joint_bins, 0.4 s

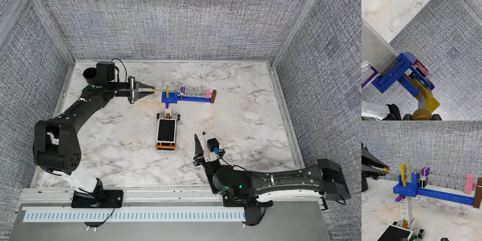R joints 88 47 19 32 71 -3, 165 -97 251, 96 29 2, 29 -96 -1, 28. L joints -9 97 70 -12 63 -98, 381 86 229, 19 -94 -28, 71 -6 70, 18. Camera -144 -15 923, 48 -2 -87, -1 -100 2

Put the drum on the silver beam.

128 128 128 128 128 128 77 127 128 125 134 128 126 0
